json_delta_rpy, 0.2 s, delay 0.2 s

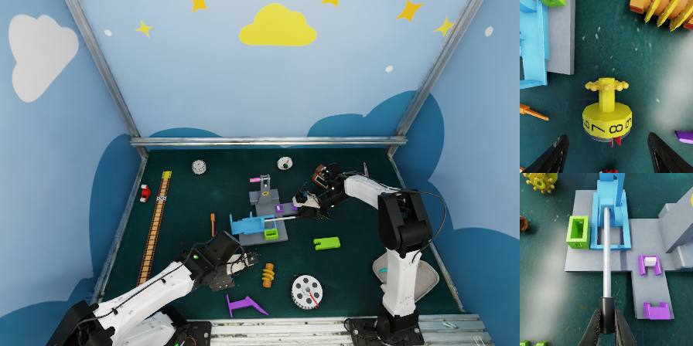R 369 -98 59, -9 70 -71, 99 12 -1, 15. L 184 167 70, 36 -16 -92, -92 -22 -33, 78. Camera -112 78 906, 63 -3 -78, -2 -100 2

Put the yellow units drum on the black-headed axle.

{"right": {"grip": 0.00}, "left": {"position": {"x": 0.5, "y": 0.4, "z": -4.3}, "rotation": {"roll": 0.1, "pitch": 0.1, "yaw": 0.1}}}
